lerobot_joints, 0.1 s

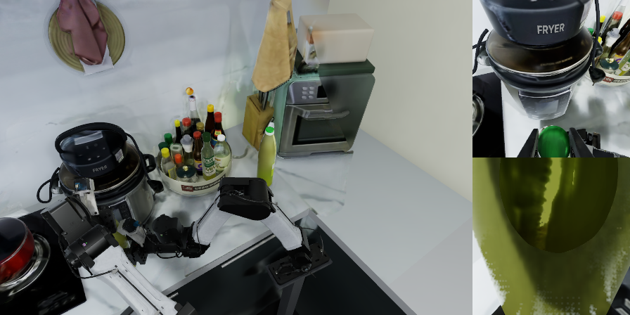R joints 66 122 59 54 4 1, 246 260 128, 47 87 -14, 88 -48 -1, 58. L joints 26 44 57 -49 34 20, 248 264 296, 85 -20 -49, -22 -97 2, 31. Camera -370 167 973, 65 -32 -68, -44 -90 0
{"right_j1.pos": 65.6, "right_j2.pos": 121.5, "right_j3.pos": 59.4, "right_j4.pos": 53.8, "right_j5.pos": 4.0, "right_j6.pos": 0.7, "right_grip.pos": 61, "left_j1.pos": 25.6, "left_j2.pos": 44.0, "left_j3.pos": 57.0, "left_j4.pos": -48.9, "left_j5.pos": 33.7, "left_j6.pos": 20.0, "left_grip.pos": 32}

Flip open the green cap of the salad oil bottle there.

{"right_j1.pos": 65.0, "right_j2.pos": 121.4, "right_j3.pos": 59.4, "right_j4.pos": 53.7, "right_j5.pos": 3.2, "right_j6.pos": 2.5, "right_grip.pos": 19, "left_j1.pos": 20.1, "left_j2.pos": 53.6, "left_j3.pos": 70.0, "left_j4.pos": -62.4, "left_j5.pos": 26.1, "left_j6.pos": 24.0, "left_grip.pos": 25}
